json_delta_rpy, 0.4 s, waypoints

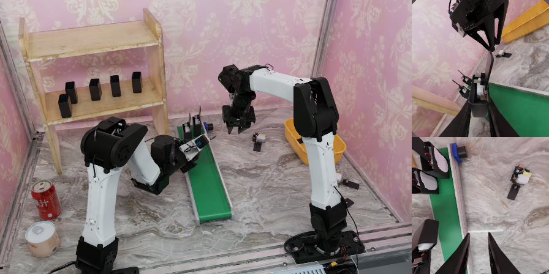R 410 -146 142, 30 5 -95, -10 -99 -8, 31. L 379 -7 120, 73 -67 -12, -56 -48 -67, 28. Camera -587 152 852, 80 -16 -58, -20 -98 0

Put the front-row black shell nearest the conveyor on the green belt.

{"right": {"position": {"x": 43.1, "y": -57.5, "z": -40.7}, "rotation": {"roll": -3.1, "pitch": -0.1, "yaw": -10.2}, "grip": 0.32}, "left": {"position": {"x": 35.0, "y": -9.9, "z": 3.2}, "rotation": {"roll": -13.0, "pitch": 10.9, "yaw": 16.7}, "grip": 0.23}}
